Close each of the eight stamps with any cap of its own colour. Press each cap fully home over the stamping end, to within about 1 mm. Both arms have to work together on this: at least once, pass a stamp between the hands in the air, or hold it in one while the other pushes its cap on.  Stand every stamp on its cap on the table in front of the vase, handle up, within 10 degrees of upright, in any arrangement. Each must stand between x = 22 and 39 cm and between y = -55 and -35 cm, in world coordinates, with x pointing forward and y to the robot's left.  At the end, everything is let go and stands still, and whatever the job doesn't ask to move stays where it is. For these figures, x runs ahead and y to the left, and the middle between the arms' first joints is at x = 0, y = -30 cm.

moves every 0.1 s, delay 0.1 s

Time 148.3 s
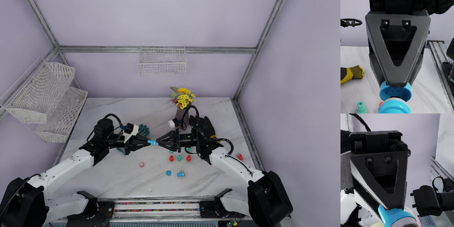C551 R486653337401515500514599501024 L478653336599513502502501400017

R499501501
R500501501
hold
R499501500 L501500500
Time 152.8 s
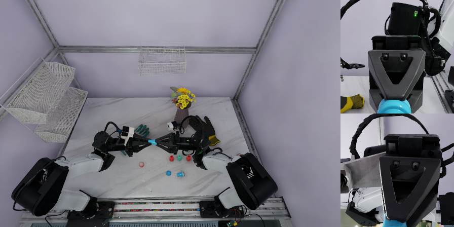C551 R484654337400492500492600499025 L479653337599490503503501400017

R501500500500500500514 L497500500
R503499502 L494499503
R512500503 L488498504
R521502503 L483497505
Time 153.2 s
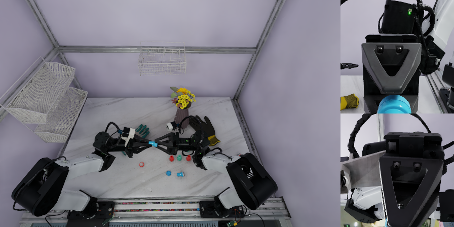C551 R484654336400492498492600500040 L480654335600491499499501400017

R540508505502509498510 L488504509499496503490
R553511506506516496510 L496510514499495506490
R559514507510523491506 L507518517497494512490
R558518509511526487500 L515522521496492517490
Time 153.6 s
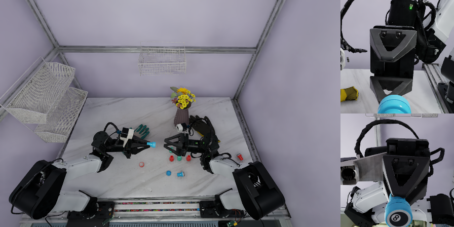C551 R500656338401494513495600506050 L478658336600496500500498400017

R552525510508526482500 L521524525495489523490
R548533512504526479500 L524530527494487528490
R546539513500525476500 L526540531491483537490
R547541514499526473500 L528549533488481544490
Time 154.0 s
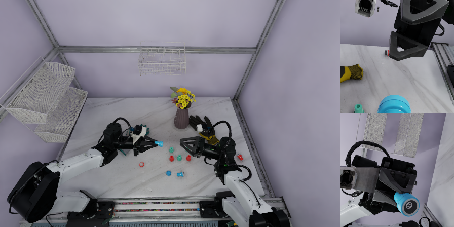C551 R516659340408506539514597520050 L489661340598518505506495400017

R552539514499526466500 L530560535485478553490
R557535513500525460500 L527567536484476559490
R564537511496522451500 L521569535485476560490
R569542508492519445500 L514567534486476559490
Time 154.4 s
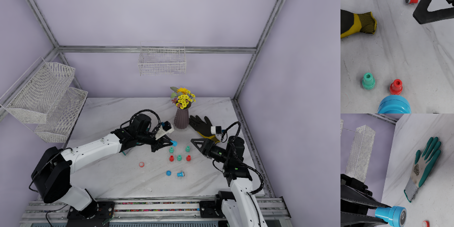C551 R532665345429530564551584517050 L507674347576563511523490403017

R572547505485512441500 L505563530487477554490
R574548501480506439500 L500557527488478549490
R577545499474497440500 L492548520490481540490
R579541497469490442500 L488540516492484533490
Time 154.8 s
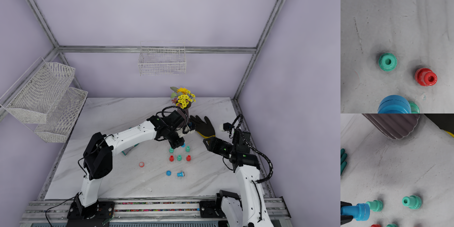C551 R552676350465570562589545500050 L518690355539591512540495408017

R581538495464482448500 L482532510494487524490
R581536492460476454500 L483525509496490518490
R583534489457471464500 L482518507497492512490
R583532488454467472500 L487511509499494507490
